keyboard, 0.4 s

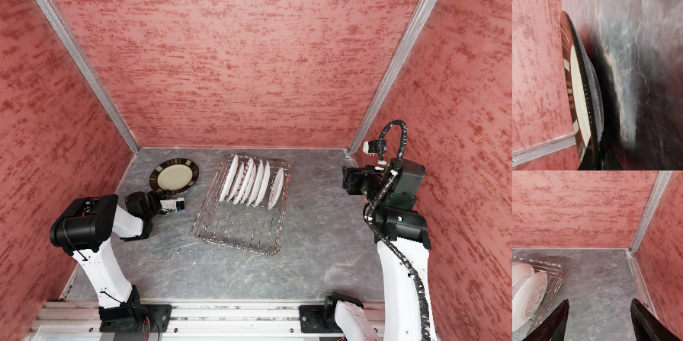R 297 463 389, 3 39 92, 100 -4 -1, 59. L -387 775 509, 14 38 91, -4 92 -38, 7. Camera 799, 1 77 63, 100 -1 0

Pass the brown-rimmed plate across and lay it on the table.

L> d2 e1 z13
